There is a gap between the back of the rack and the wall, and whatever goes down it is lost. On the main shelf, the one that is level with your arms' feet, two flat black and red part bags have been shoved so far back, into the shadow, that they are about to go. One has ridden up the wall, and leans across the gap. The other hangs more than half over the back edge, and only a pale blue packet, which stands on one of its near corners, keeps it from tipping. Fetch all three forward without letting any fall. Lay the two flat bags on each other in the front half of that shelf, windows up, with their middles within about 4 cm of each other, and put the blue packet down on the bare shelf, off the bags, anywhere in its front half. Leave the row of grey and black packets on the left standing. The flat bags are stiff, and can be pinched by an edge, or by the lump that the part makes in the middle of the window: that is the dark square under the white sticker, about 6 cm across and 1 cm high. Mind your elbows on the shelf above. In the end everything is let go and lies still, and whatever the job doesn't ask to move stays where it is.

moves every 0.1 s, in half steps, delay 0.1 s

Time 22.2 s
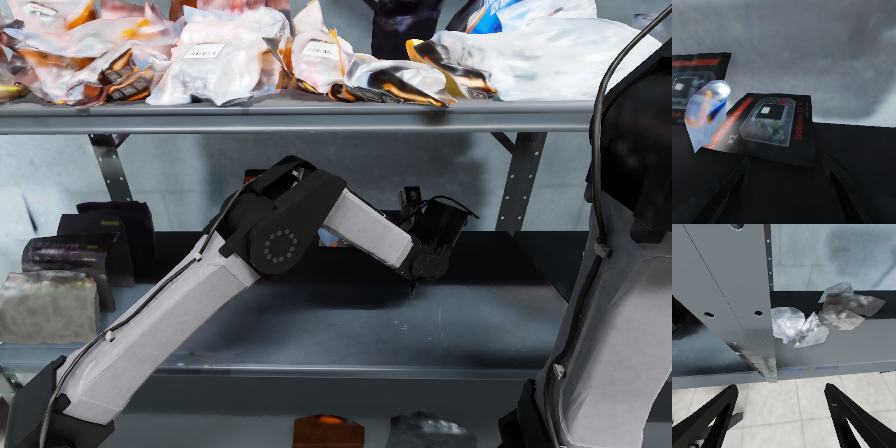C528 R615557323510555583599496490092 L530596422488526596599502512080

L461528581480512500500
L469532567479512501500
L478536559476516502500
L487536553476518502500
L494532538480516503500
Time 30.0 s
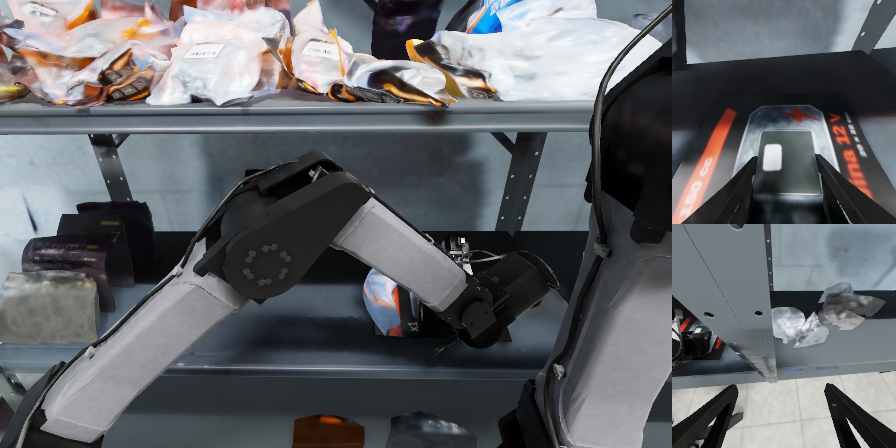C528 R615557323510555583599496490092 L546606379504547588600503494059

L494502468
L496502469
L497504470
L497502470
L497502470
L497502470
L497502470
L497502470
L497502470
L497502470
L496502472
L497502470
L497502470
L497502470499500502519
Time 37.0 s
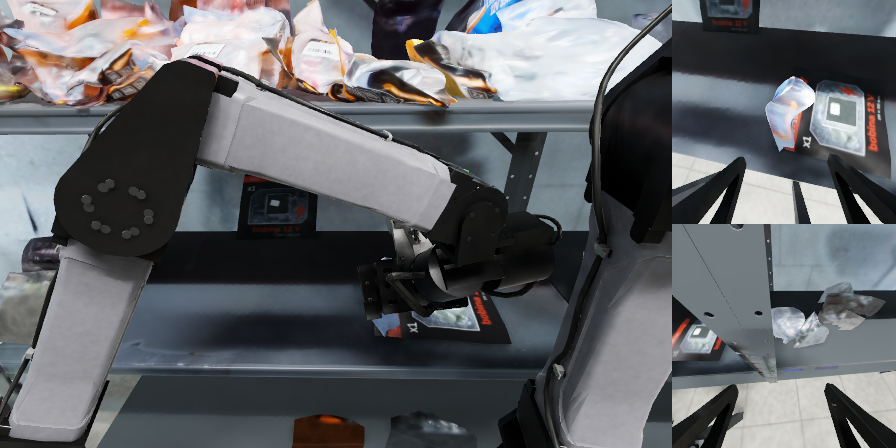C528 R615557323510555583599496490092 L520585354486571569598502518089

L497518510499502502500
L495534524499506502500
L492552537499508502500
L496554545498508499500
L502546547499506494500
L510538540499508494500
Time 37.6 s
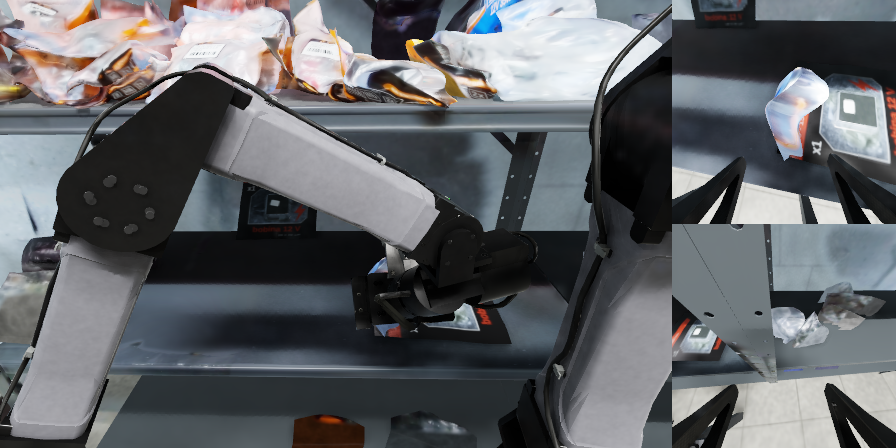C528 R615557323510555583599496490092 L518593358486571569599505515089

L511532531499508494500
L511530526498508496500
L509528524498506496500
L507526520495504496500
L507526518495504496500
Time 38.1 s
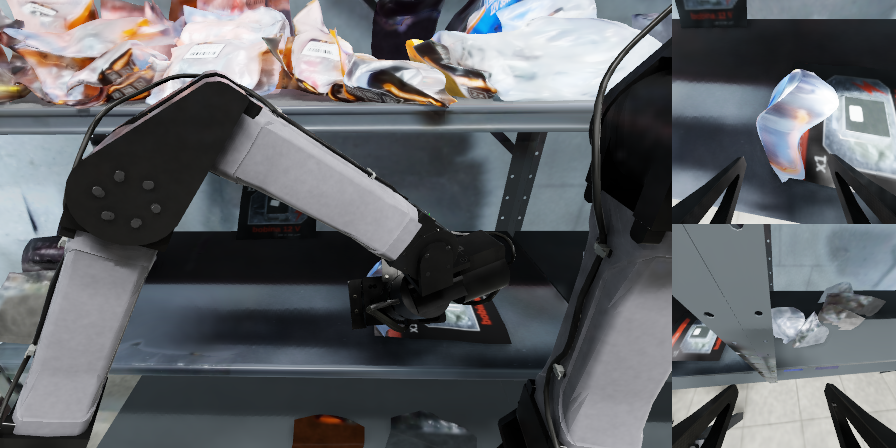C528 R615557323510555583599496490092 L518598363490570571599503511089

L503528515494504498500
L502532514493504500500
L502532514493502500500
L504528511493502500500
L504528505493502500500
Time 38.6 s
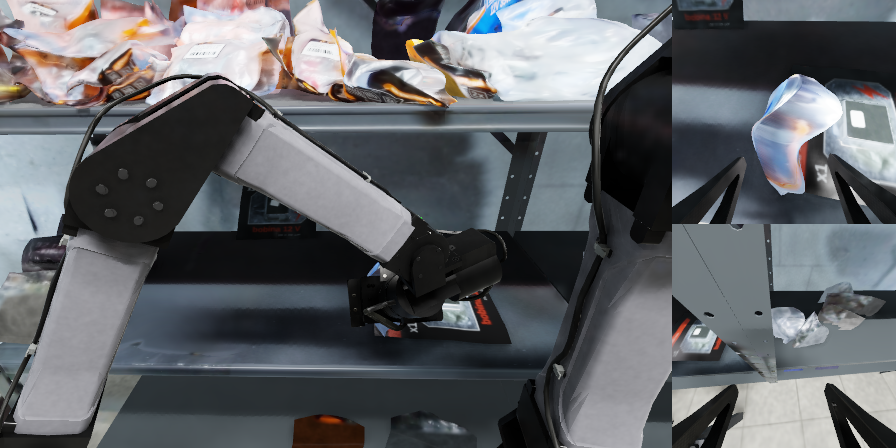C528 R615557323510555583599496490092 L518599365492570571599502510089

L503528502492502501500
L500530503492502501500
L500528503492502501500
L499528502492500501500
L499526502493500502500
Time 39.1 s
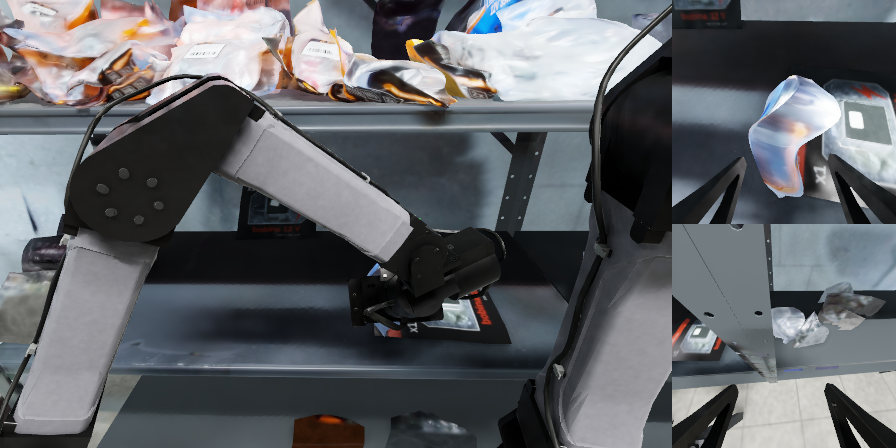C528 R615557323510555583599496490092 L518599366493570571600501509089

L500524500493500502500
L501520498
L501512498
hold
L502496501
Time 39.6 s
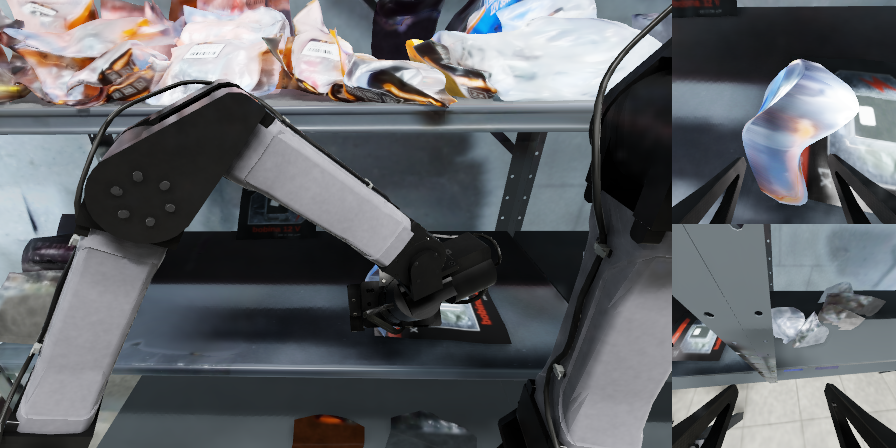C528 R615557323510555583599496490092 L518603365492572568600503509089

L502496501
L502496501
L502496501
L502496501
L502496501
L502496501
L502496501
L502496501
L498496503
L491498506
L491498506502500501460
L492498504502500501460
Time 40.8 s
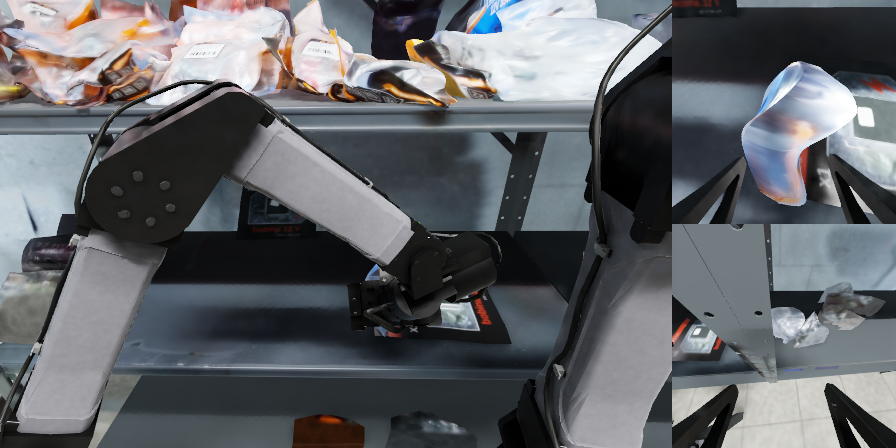C528 R615557323510555583599496490092 L518602366492572568600503509072

L494500501502500501460
L496498499500500500460
L496498499500500500460
L496500499500502500460
L496500499500502500460
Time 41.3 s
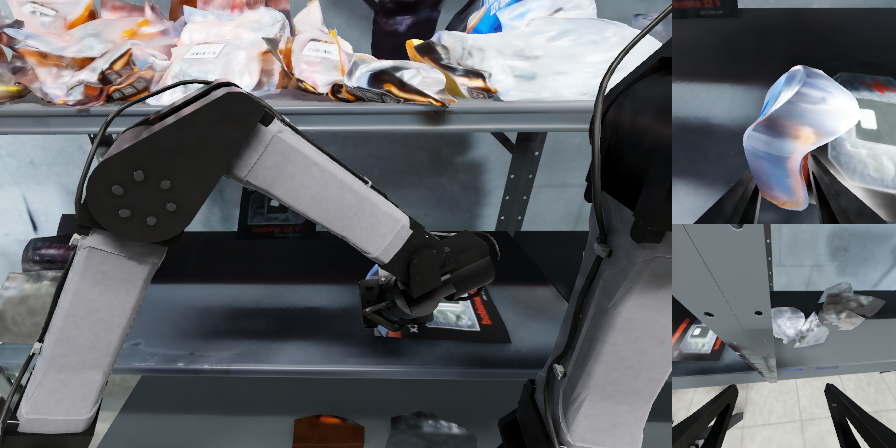C528 R615557323510555583599496490092 L518602366492572569600503509048

L493488492
L493476487
L483462479
L473448472
L445450473
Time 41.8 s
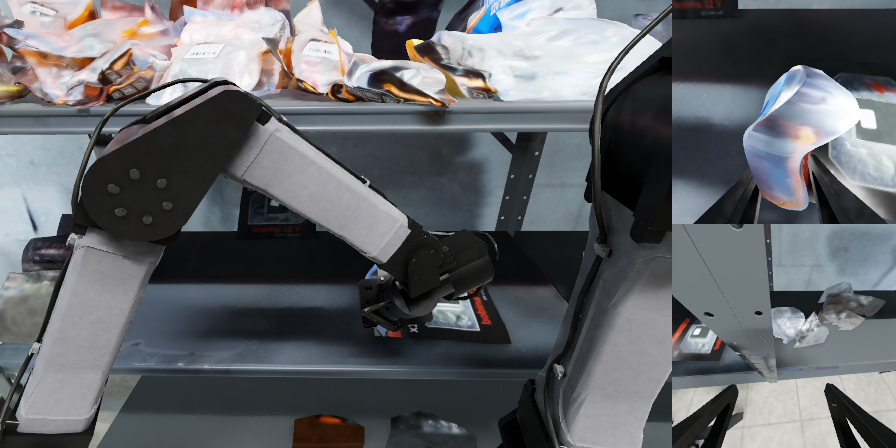C528 R615557323510555583599496490092 L516601366491572568600503509048

L428456475
L414470477
L417478484
L444480495503500492490
L449480501504500491490
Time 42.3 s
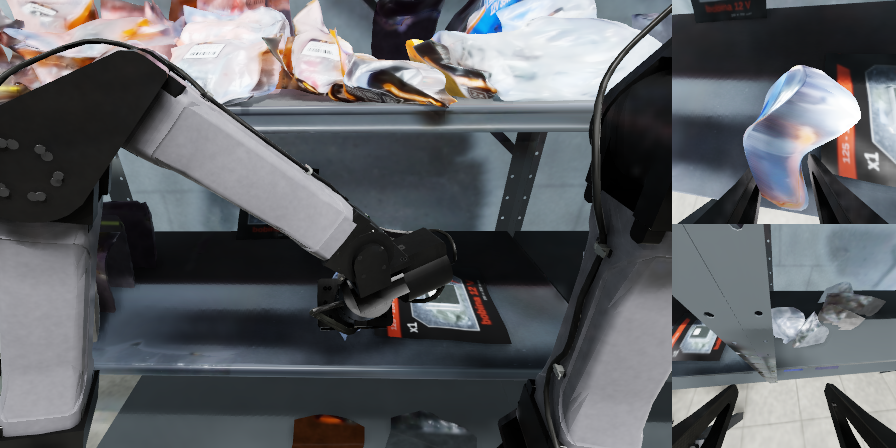C528 R615557323510555583599496490092 L500599361489573567599507509048

L449480501506500489490
L441486498504502491490
L444486500506500489490
L470484503506502489490
L485494506506502489490
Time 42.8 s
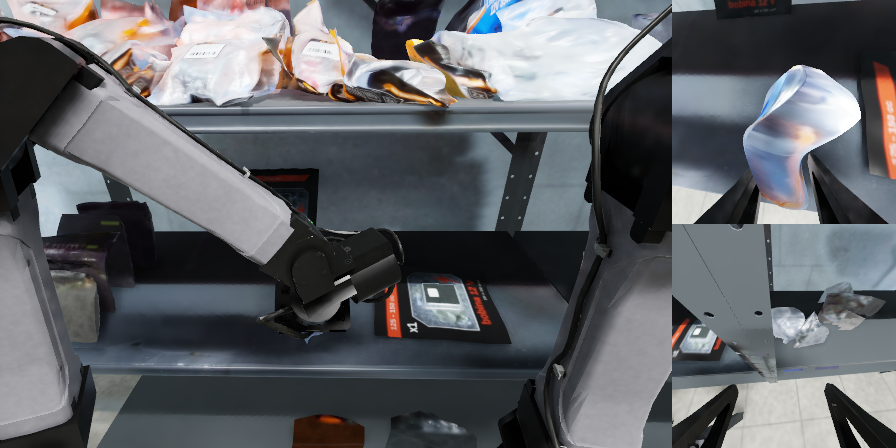C528 R615557323510555583599496490092 L486599359488573567599507510048

L494502508506502489490
L493508510504502491490
L497506508504502491490
L506500509506502489490
L510500507506502489490
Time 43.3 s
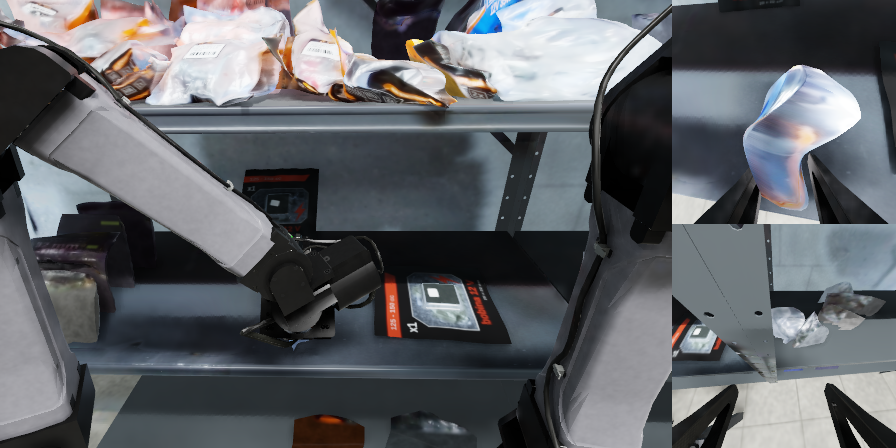C528 R615557323510555583599496490092 L482603360489573567599507509048

L510500507506500489490
L507504508504500491490
L505508506503500492490
L505508506502500494490
L506504505
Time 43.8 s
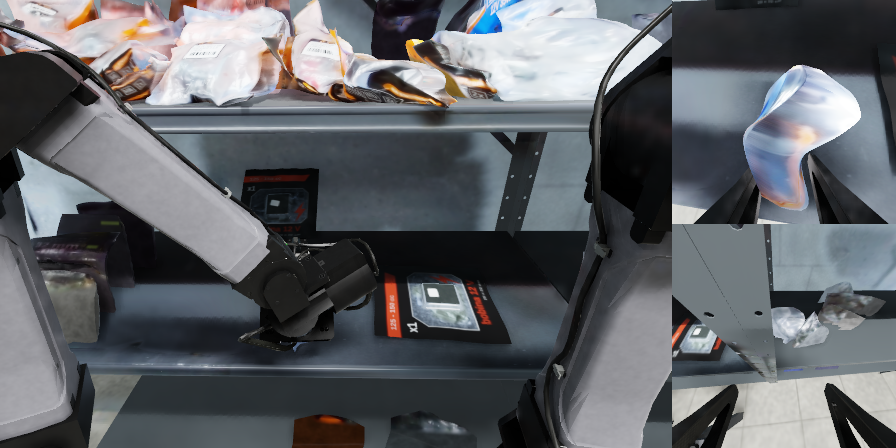C528 R615557323510555583599496490092 L482604360491572568600504509048

L508502503
L506502502
L503502502
L504502501
L503502502
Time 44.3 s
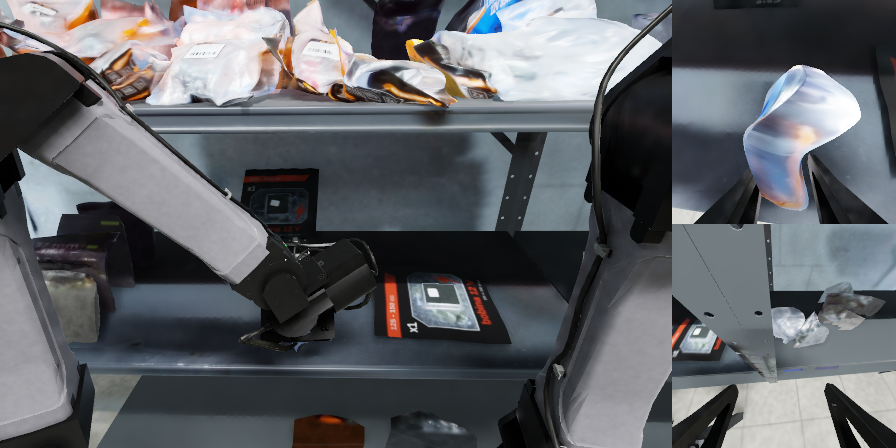C528 R615557323510555583599496490092 L483604361492572569600503509048

hold
hold
hold
hold
hold
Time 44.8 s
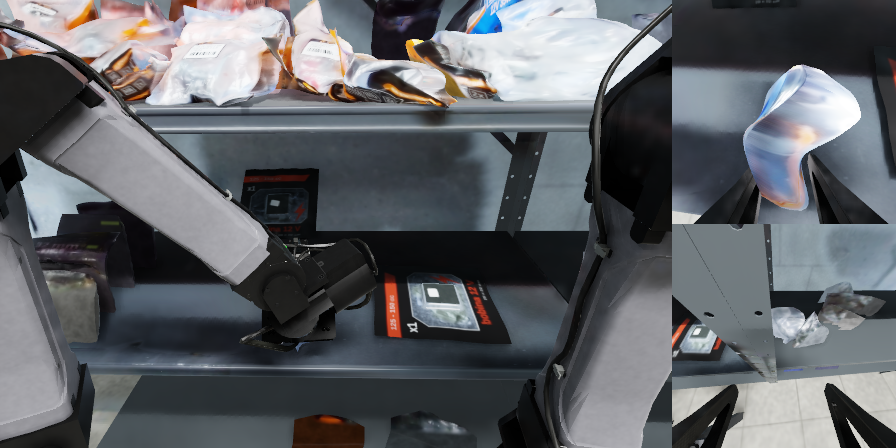C528 R615557323510555583599496490092 L483604361493572569600502509048

L498500499500500500540
L498500499500500500540
L500500500500500500534
hold
hold
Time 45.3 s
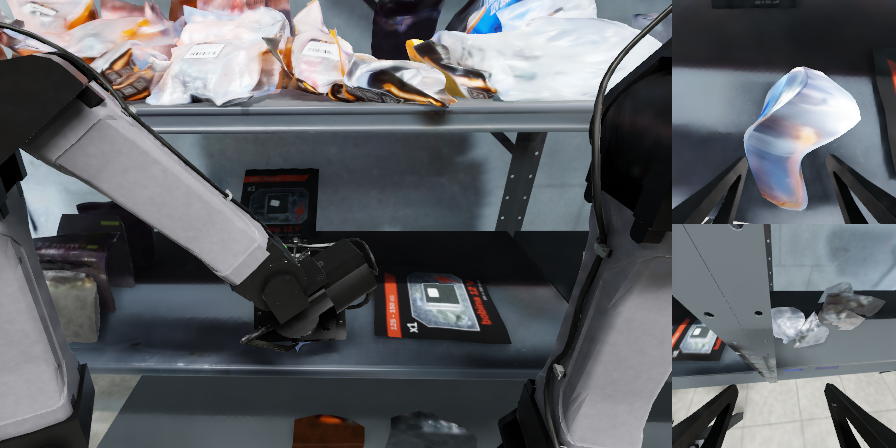C528 R615557323510555583599496490092 L483604361493572569600501509086

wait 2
L497486485
L495470471
L494438452
L492406441
L513384457509498502500
L531376479519498505500
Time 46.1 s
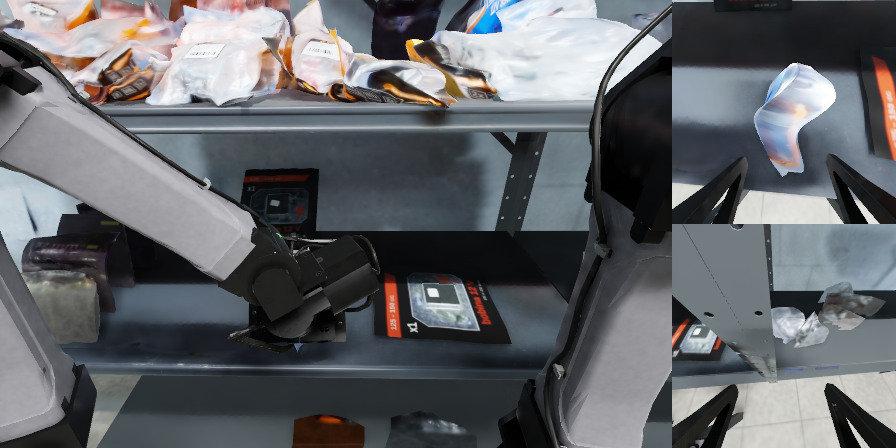C528 R615557323510555583599496490092 L484597355495573568600501506086

L545402507526498509500
L547432524530498513500
L552458537531498516500
L537470528525498514500
L550466531528500509500
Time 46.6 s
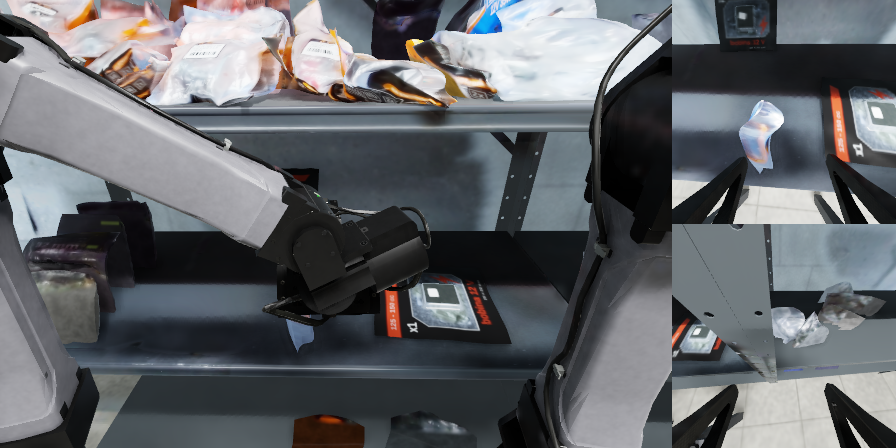C528 R615557323510555583599496490092 L496585357494563577600504505086

L566460535532500504500
L586462543538500504500
L570466534530500500500
L570468534533498500500
L574472534536498500500
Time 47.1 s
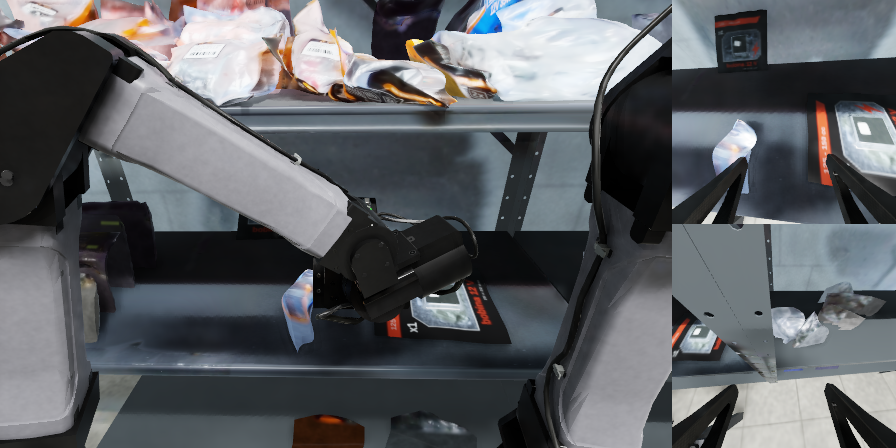C528 R615557323510555583599496490092 L506584363492552585600507505086

L592478541541498499500
L571480529534498498500
L571480526537494498500
L577478528540492498500
L592488535542490497500
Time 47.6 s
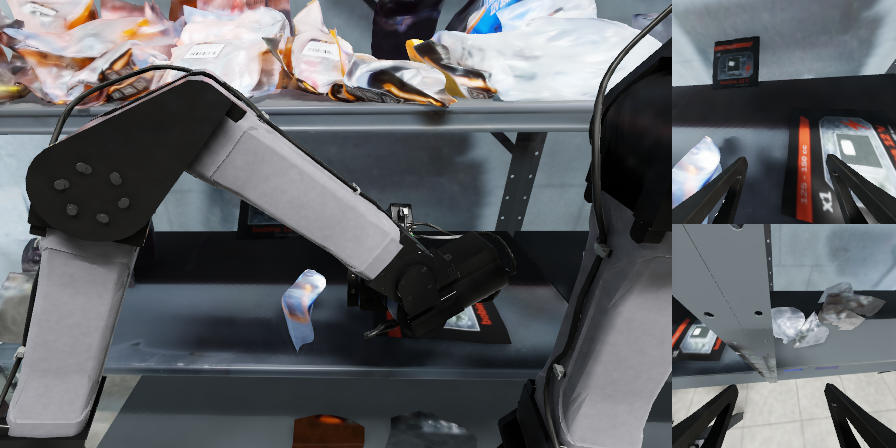C528 R615557323510555583599496490092 L520586370490536593599508508086

L566490523534492498500
L559490528532488497500
L560484536535484494500
L576490548537482491500
L550494533529486495500
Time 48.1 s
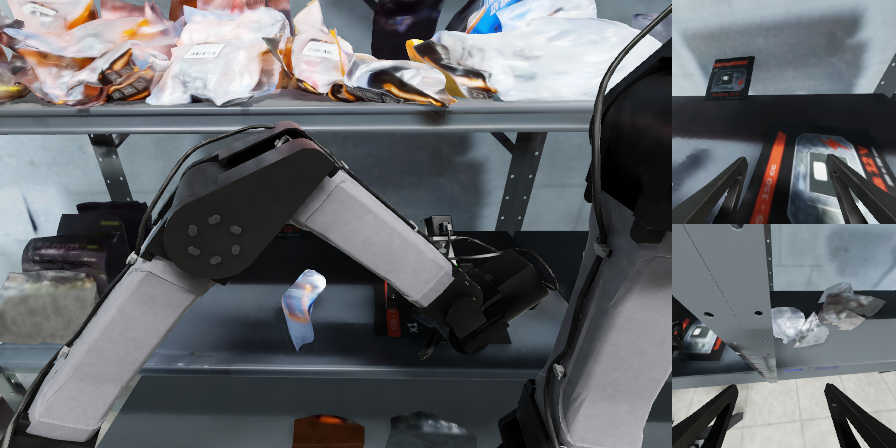C528 R615557323510555583599496490092 L535590377486520597599505514086

L524492548524484495500
L508480569519482492500
L512478590519478489500
L509482567514484491500
L498484562509488494500
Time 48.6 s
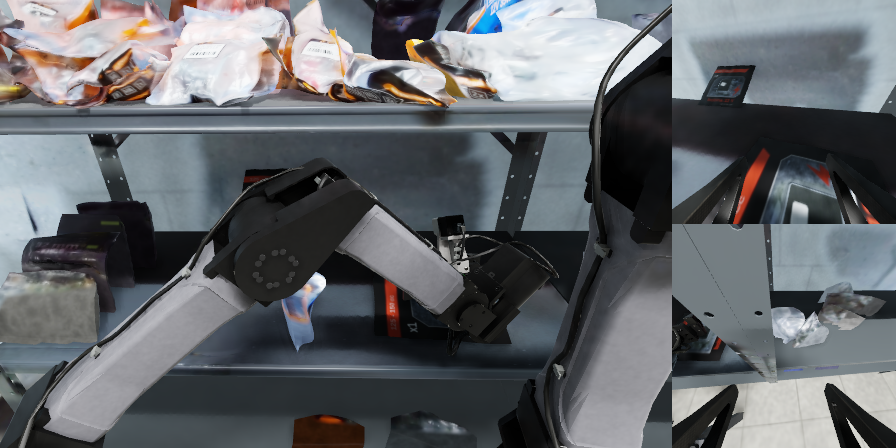C528 R615557323510555583599496490092 L538591388478512597598501522086

L488482559507492498500
L487480573505494496500
L491484561504496495500
L489486567
L491484568500504493500
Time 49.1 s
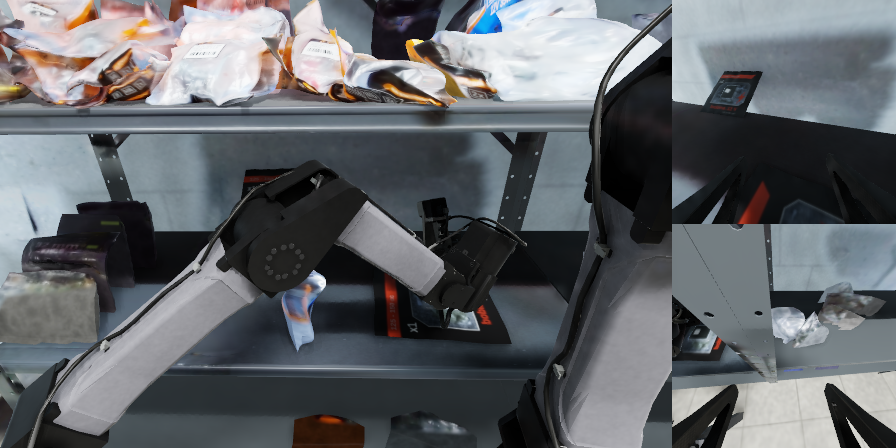C528 R615557323510555583599496490092 L532588401471509595596501529086

L491484574500506493500
L497486560500506493500
L491484564502508494496
L490486566502510494500
L485484572502510494500
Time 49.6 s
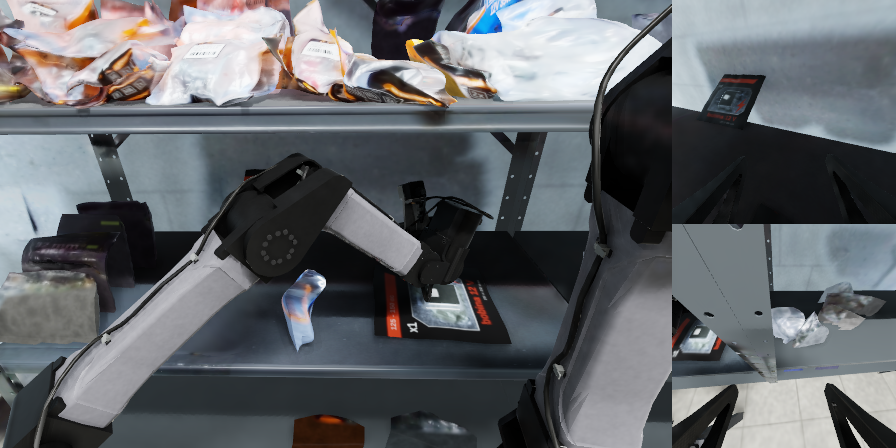C528 R615557323510555583599496490092 L526586415470510595595500530083

L491488558502510494500
L485488559504510495500
L487484560505512494500
L478482569505512494500
L486486555505512494500
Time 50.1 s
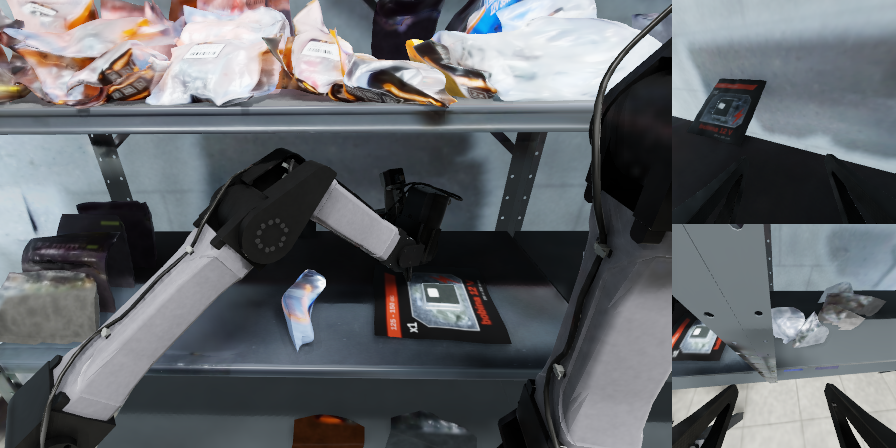C528 R615557323510555583599496490092 L518584425470510595595500530083

L479486557506512495500
L478484559508514493500
L471484564509516494500
L479488550506514495500
L472490549508514496500
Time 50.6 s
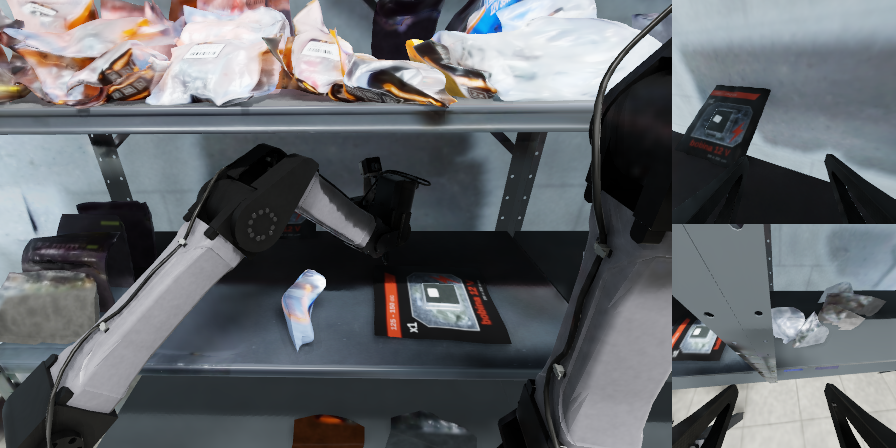C528 R615557323510555583599496490092 L507581438470508595595498530083

L471492548508516496500
L464488553511518496500
L476486542511516496500
L466482542512518494500
L465482539515520494500
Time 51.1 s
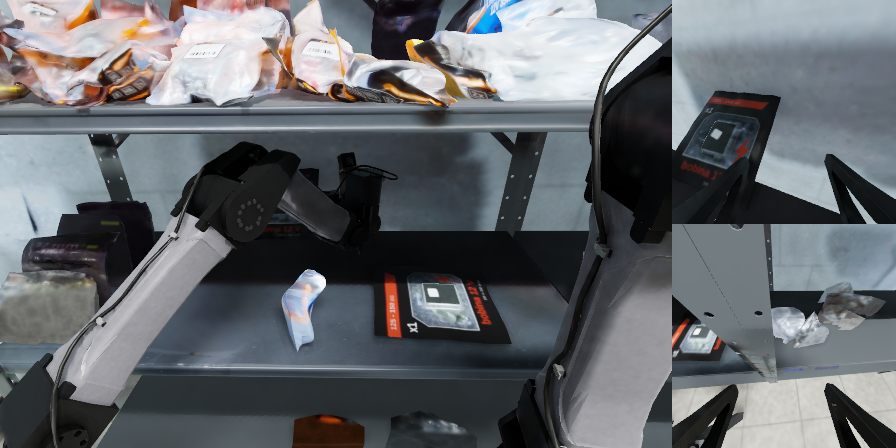C528 R615557323510555583599496490092 L496582447472506596596498528083

L457482540515522494500
L470468535516520492500
L465464529519520492500
L461462521520522493500
L454464518520524493500
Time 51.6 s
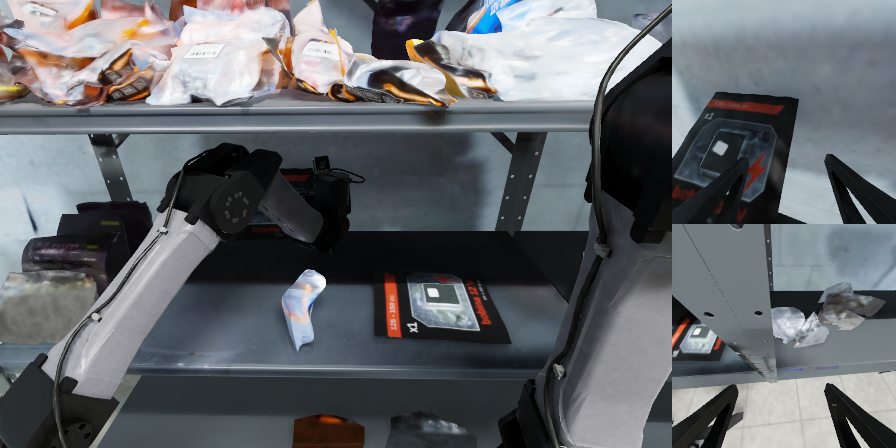C528 R615557323510555583599496490092 L483587453478505597597498523083

L446456511523522493500
L447440507526522492500
L464430500527520491500
L484418495529520489500
L495410494530520490500
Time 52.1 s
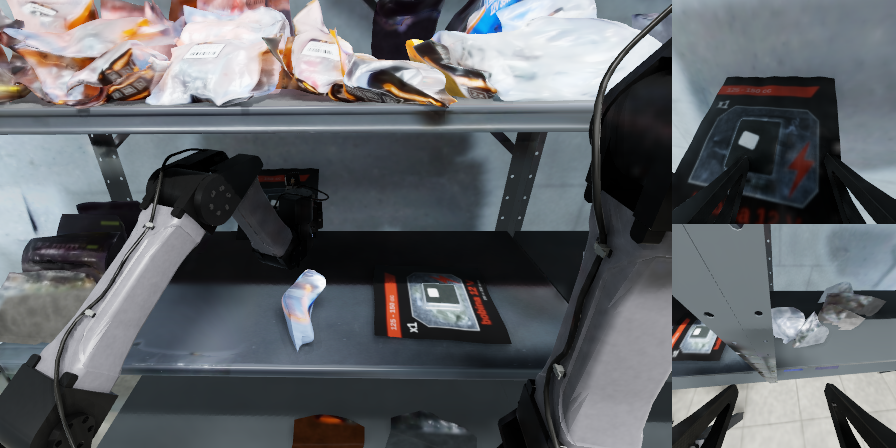C528 R615557323510555583599496490092 L468594454481506598598500519083

L500410493527518491500
L499416494527516491500
L502418497524514491500
L505420496523512493500
L505422496523512493500
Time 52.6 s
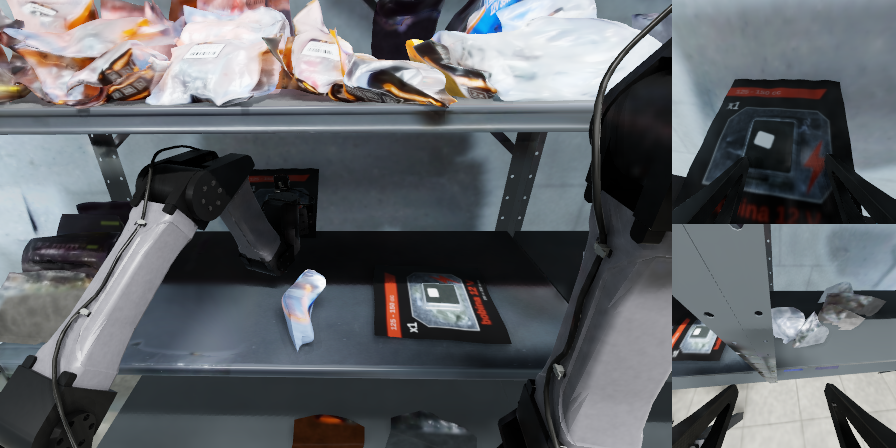C528 R615557323510555583599496490092 L464594452486503599599498515083

L504422495523512493500
L501424496523510493500
L502424497522510494500
L508420499520510493500
L514420501520510493500
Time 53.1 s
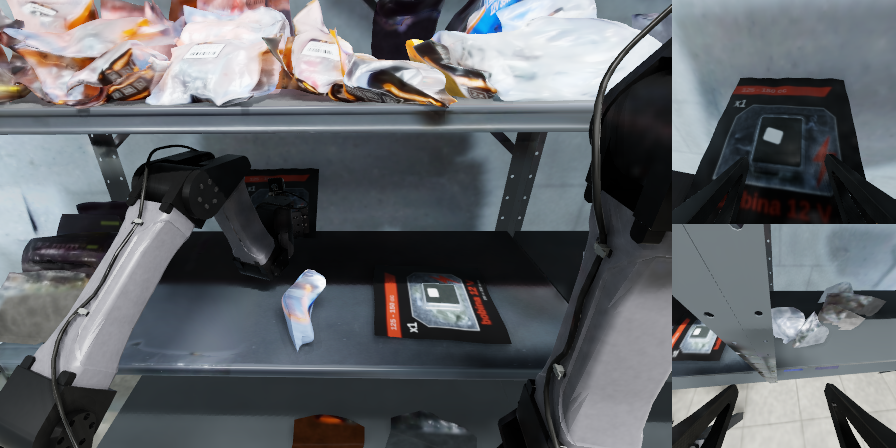C528 R615557323510555583599496490092 L461595450486502599599498514083

L518418503522510491500
L518422503522510491500
L518424503520510493500
L513432503518508493500
L509450502514506495500
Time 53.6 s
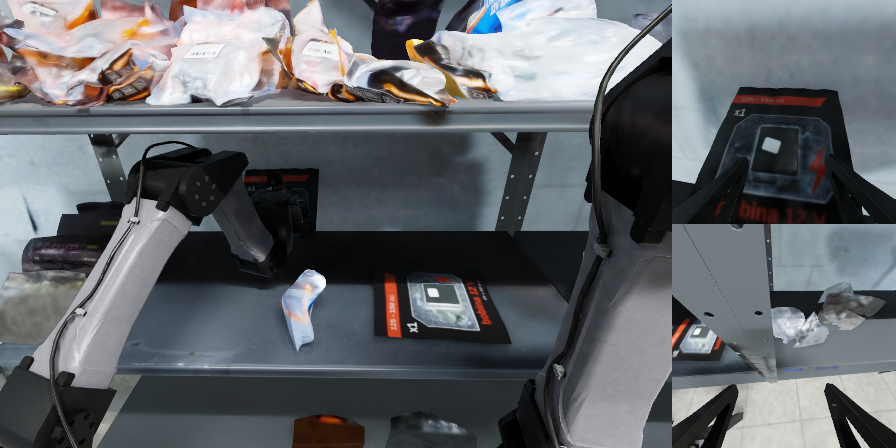C528 R615557323510555583599496490092 L463587450489496599599495510083

L506480502507502498500
L504504501
L502512501
L502512501
L502512501
L502512501
L502512501
L502512501
L499512502
L499512502
L499512502
L492522507490504503500
L485534513485506503500
L481546518480510507500
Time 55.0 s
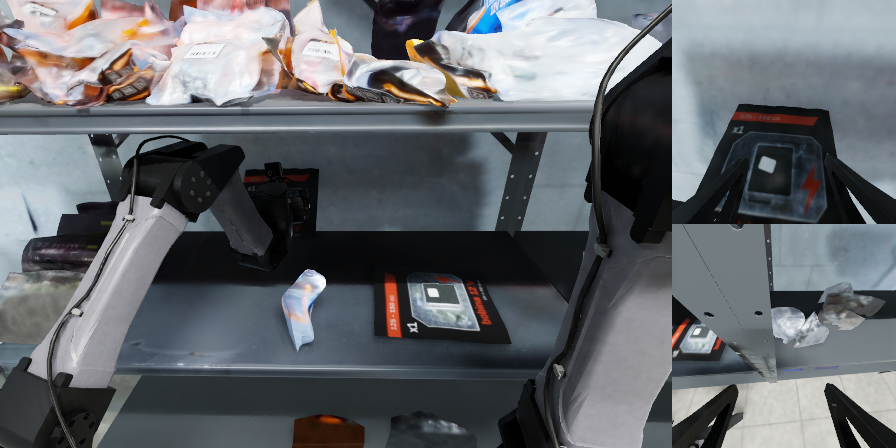C528 R615557323510555583599496490092 L463583451491493599599493508083

L477552520476514509500
L480552523477514507500
L489550521478514506500
L497540518482512504500
L503540515485510503500
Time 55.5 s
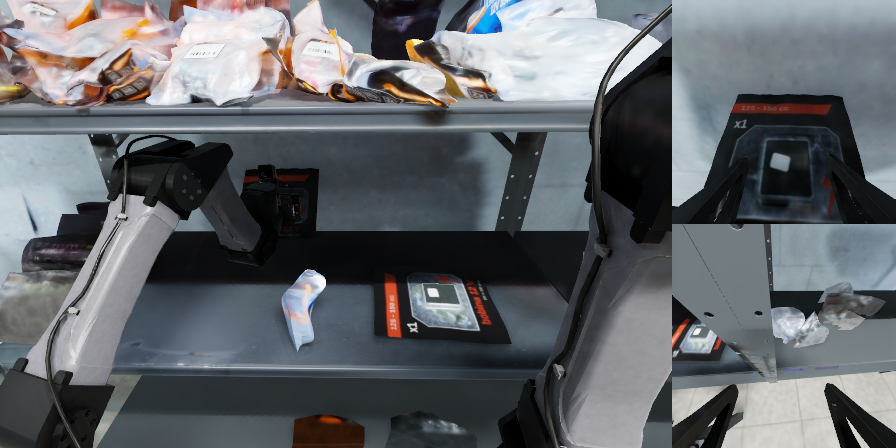C528 R615557323510555583599496490092 L459588454496501600600497504083

L503544515485508503500
L501544516488508503500
L497542513488506503500
L495542514489504501500
L496538515490504503500
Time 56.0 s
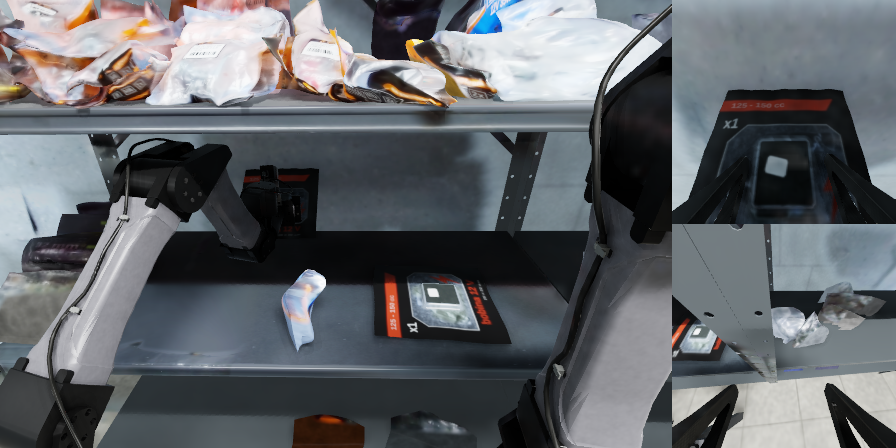C528 R615557323510555583599496490092 L459590457499504600600498501083

L497536513490504503500
L497532508490504503500
L496530502490502503500
L496526502493502502500
L496526502493502502500
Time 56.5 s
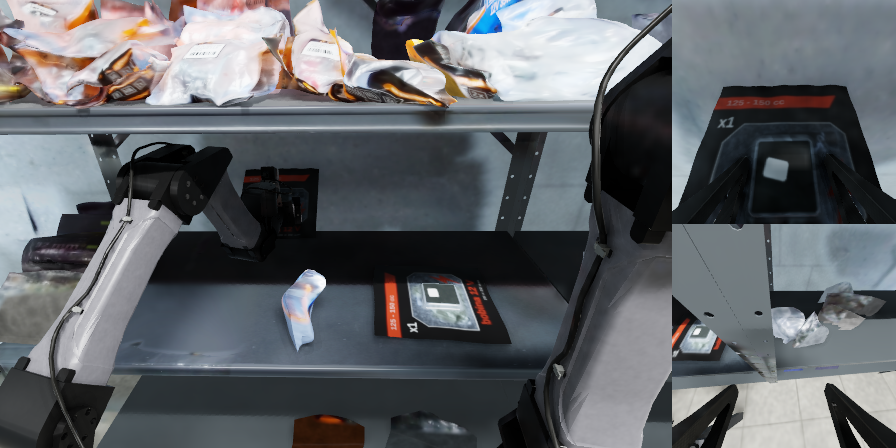C528 R615557323510555583599496490092 L459592459500505600600498500083

L496524502493502502500
L496522499493502502500
L497516500
L497514500
L498514499
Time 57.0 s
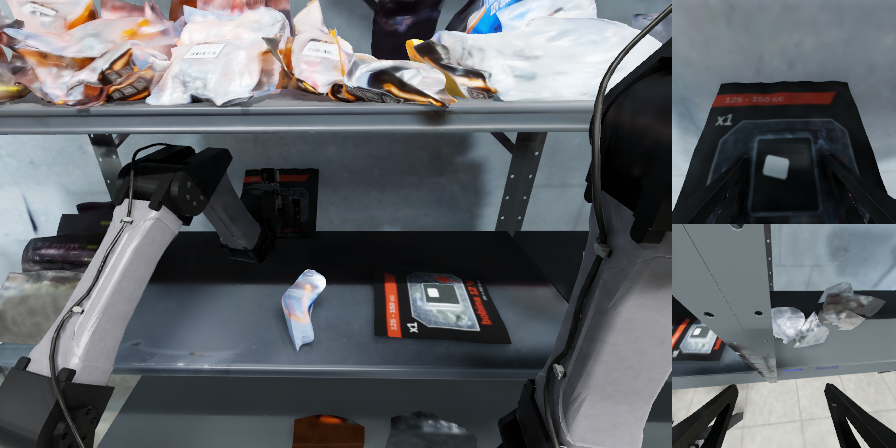C528 R615557323510555583599496490092 L459593459501506600600499499083

L498514499
L498512499
L498512499
L498512499
L498512499
L498512499
L498512499
L498512499
L498512499
L498510499
L498510499
L498510499
L498510499
L498510499497498500460
L498510499497498500460
L510510497497502498460
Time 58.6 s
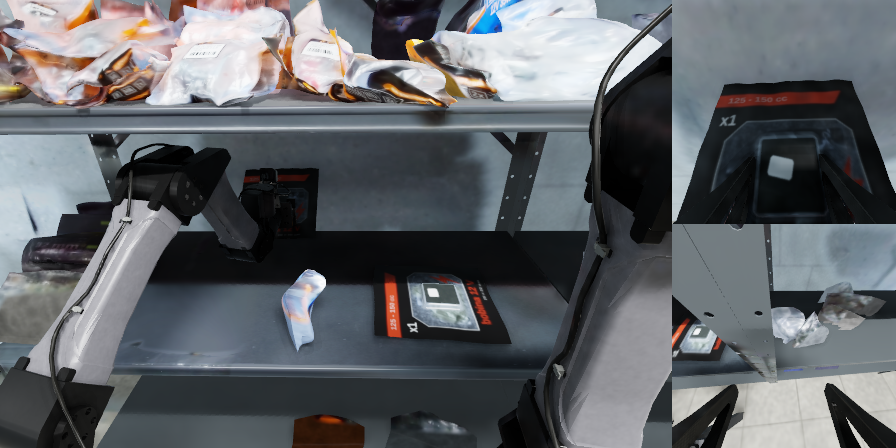C528 R615557323510555583599496490092 L459593459500506600600501500060

L501510498498500496460
L501508498498500496460
L501508498498500496460
L504494495502500497490
L504478491505500496490
L505460486512500497490
L509442482517500498490
L509430479521500496490
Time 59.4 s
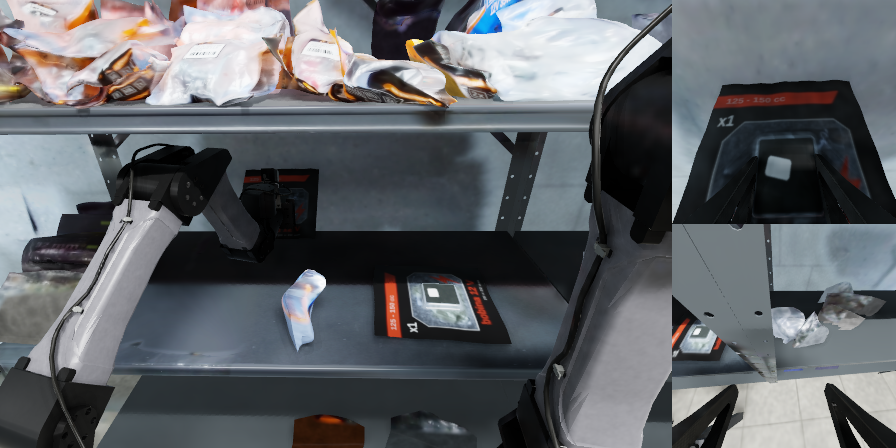C528 R615557323510555583599496490092 L459593459500506600600501499059

L507418478522500497490
L505420481522500497490
L504422485521498496490
L503422487521498496490
L503422487521496496490
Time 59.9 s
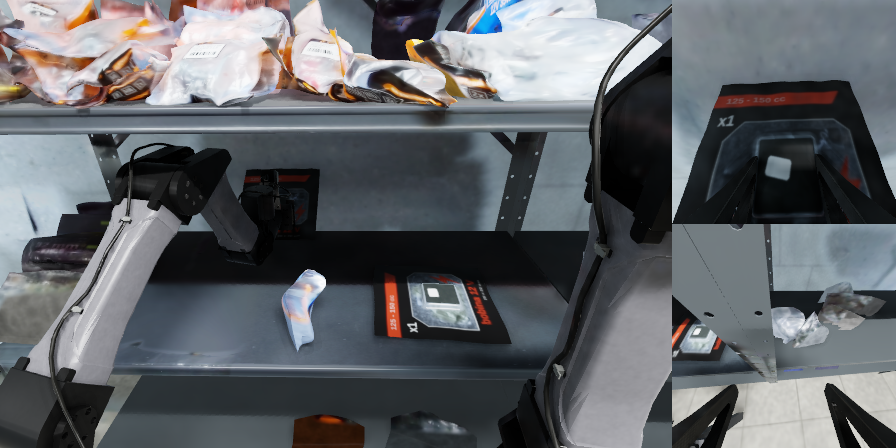C528 R615557323510555583599496490092 L459593458502505600600501498059

L503422487521496496490
L503422487520496497490
L502422491521496496490
L501422498521496496490
L500422503522496497490
L500424503522498497490
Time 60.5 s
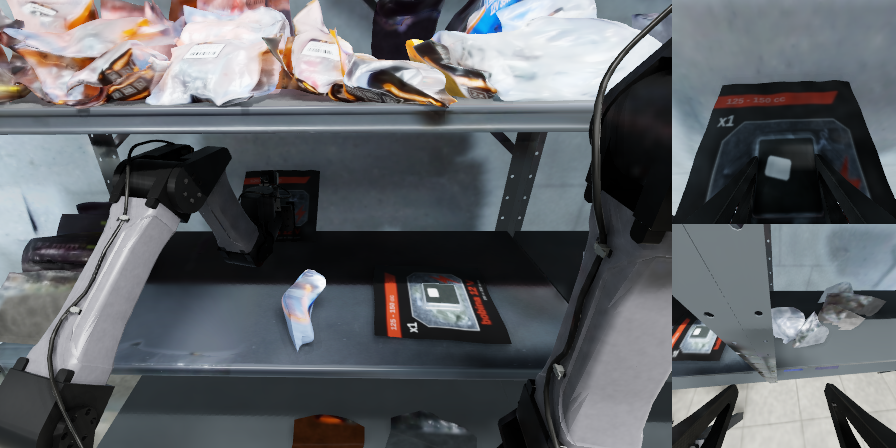C528 R615557323510555583599496490092 L459593456501506600600500499059

L499428504521500499490
L499436504520500497490
L500454503516500499490
L500474503510500500490
L500490503
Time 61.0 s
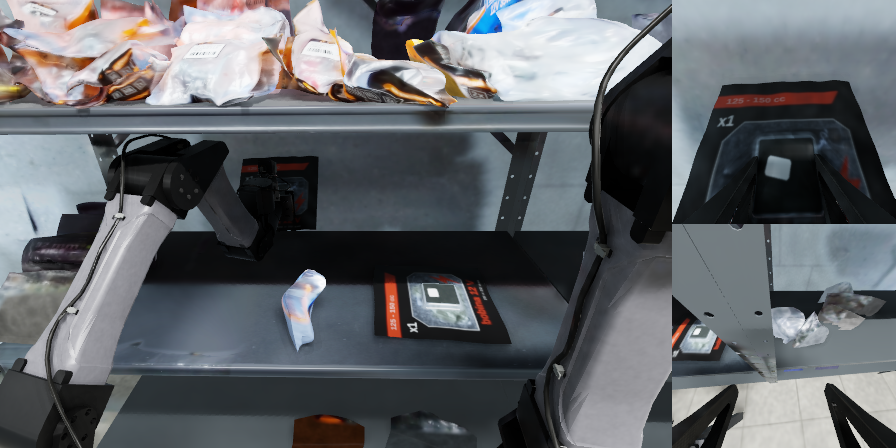C528 R615557323510555583599496490092 L459585456500498600600498500058

L500496503
L500500503
L500500503
L500502503
L500500503
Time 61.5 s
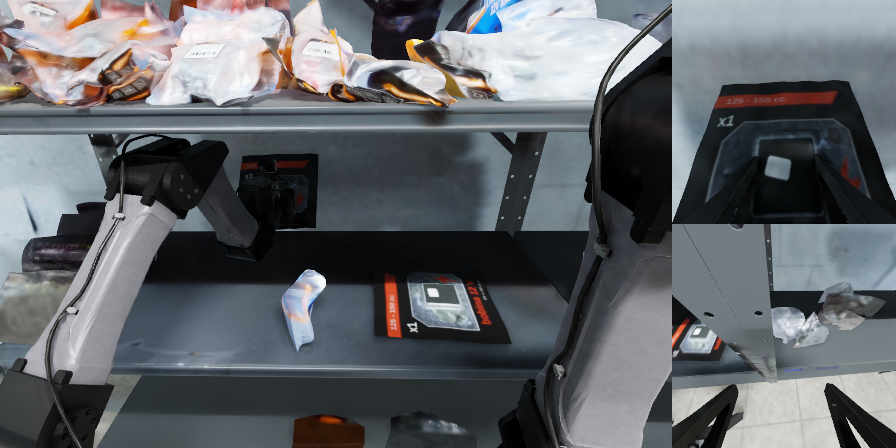C528 R615557323510555583599496490092 L459584456500496600600499500058

L500500503
L500502503
L500502503
L500506503
L502508501
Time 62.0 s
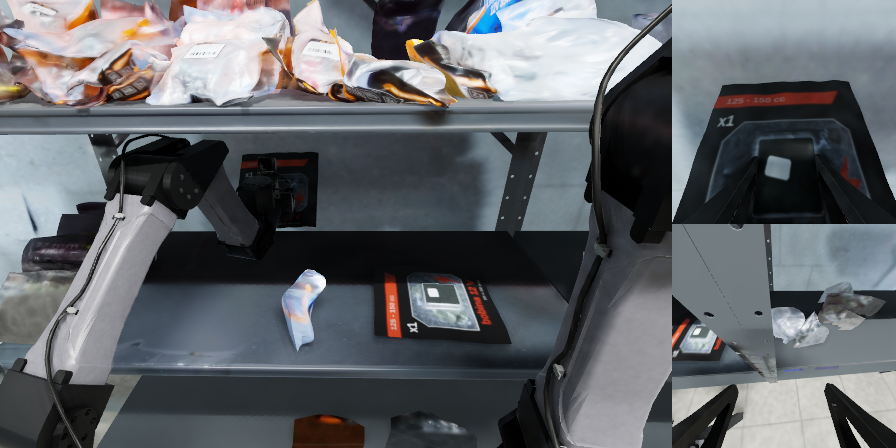C528 R615557323510555583599496490092 L459583456500496600600499500058

L502508501
L500510500
L500510500
L517504501
L534500498500502500490
L560494498502502501490
L579494495
L589498495500500503490
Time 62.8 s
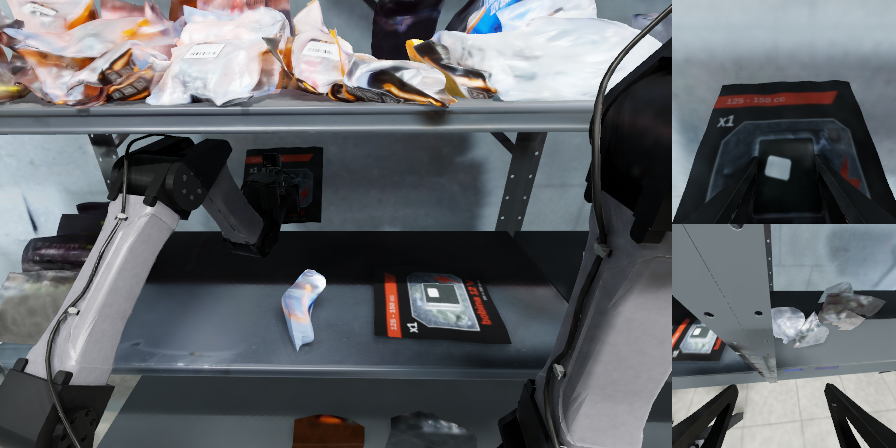C528 R615557323510555583599496490092 L466578457502491600600498498058

L589508495496498505490
L572524498492496507490
L568542497487494507490
L568560497480492510490
L576568496477492510490
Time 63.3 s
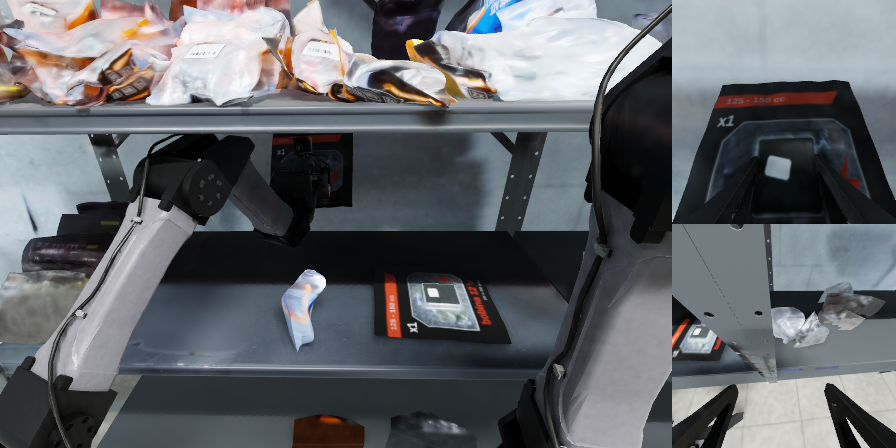C528 R615557323510555583599496490092 L484568455504484599600496496058

L558570497477494510490
L560574491474492511490
L560578488471490511490
L571580486470488510490
L554580489473490509490
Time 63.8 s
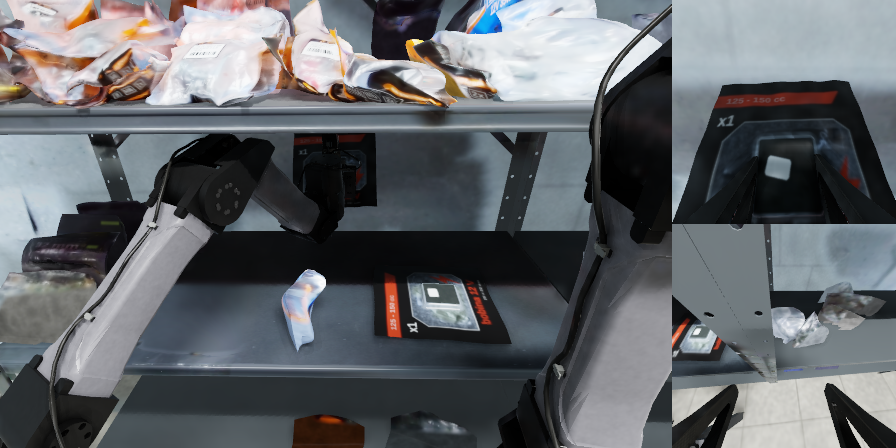C528 R615557323510555583599496490092 L497568453502489599600497497058

L559588479470488510490
L556596473466486509490
L562598469461482508490
L548592474466486509490
L548592464466486509490
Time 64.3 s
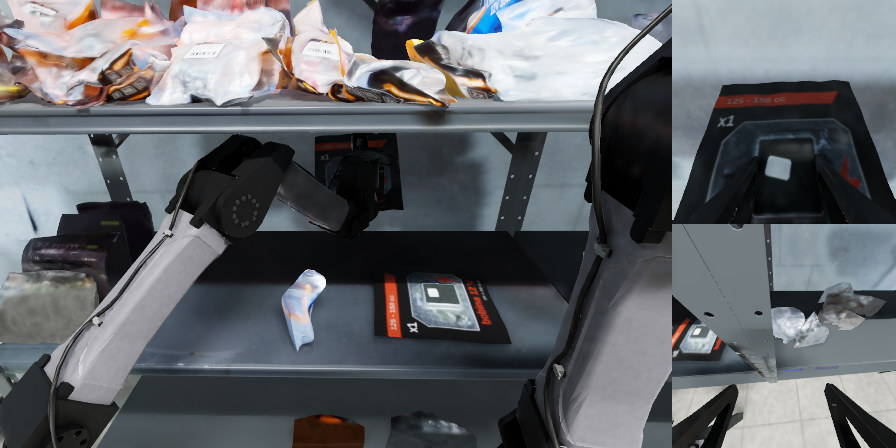C528 R615557323510555583599496490092 L512569448498498600600497502058

L543598457466484509490
L548600451463482509490
L535596461467484510490
L536594450467486510490
L531596443467484510490
